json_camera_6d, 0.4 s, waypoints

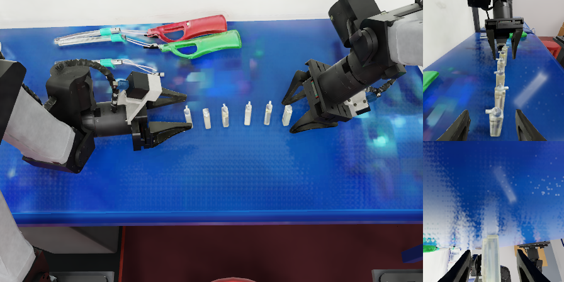R 140 -46 742, -58 43 69, 17 89 -41, 53. L -50 -49 730, 98 -11 19, 18 90 -39, 53. Camera 702, -5 -39 -92
{"right": {"position": [0.140, -0.046, 0.742], "rotation": [0.797, 0.118, 0.592, 0.174, 0.894, -0.413], "gripper": 0.053}, "left": {"position": [-0.050, -0.049, 0.730], "rotation": [0.133, -0.416, -0.899, 0.176, 0.903, -0.392], "gripper": 0.053}}

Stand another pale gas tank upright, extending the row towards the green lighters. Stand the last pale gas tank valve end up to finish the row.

{"right": {"position": [0.160, -0.065, 0.711], "rotation": [0.807, 0.127, 0.576, 0.150, 0.900, -0.409], "gripper": 0.054}, "left": {"position": [-0.079, -0.049, 0.714], "rotation": [0.131, -0.438, -0.889, 0.199, 0.890, -0.410], "gripper": 0.054}}
